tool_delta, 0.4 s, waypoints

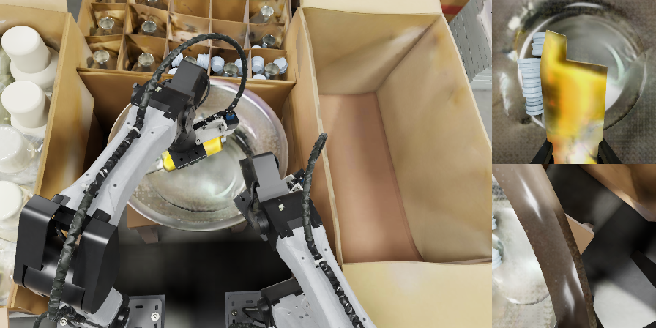R 117 730 197, -2 95 30, 64 24 -73, 10. L -25 705 309, 16 98 13, 43 5 -90, 39. Camera 1143, 12 92 37, 99 -13 0

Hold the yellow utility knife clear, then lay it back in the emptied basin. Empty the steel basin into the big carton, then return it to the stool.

R516480470511501500490 L491494426509501503461
